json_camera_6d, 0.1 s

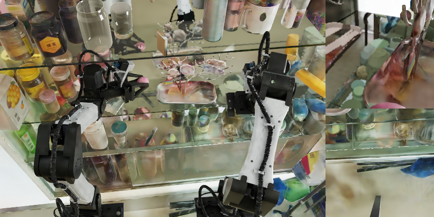R 248 -2 837, -4 17 98, 100 -4 5, 94. L -71 -96 976, 88 -29 38, 47 66 -59, 43. Camera 1058, -1 -62 -78
{"right": {"position": [0.248, -0.002, 0.837], "rotation": [-0.045, -0.984, 0.172, 0.998, -0.037, 0.048], "gripper": 0.094}, "left": {"position": [-0.071, -0.096, 0.976], "rotation": [0.080, -0.691, -0.718, 0.466, 0.663, -0.586], "gripper": 0.043}}

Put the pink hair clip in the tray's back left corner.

{"right": {"position": [0.248, -0.002, 0.837], "rotation": [-0.045, -0.984, 0.172, 0.998, -0.037, 0.048], "gripper": 0.094}, "left": {"position": [-0.038, -0.096, 1.008], "rotation": [0.093, -0.714, -0.694, 0.432, 0.657, -0.618], "gripper": 0.033}}
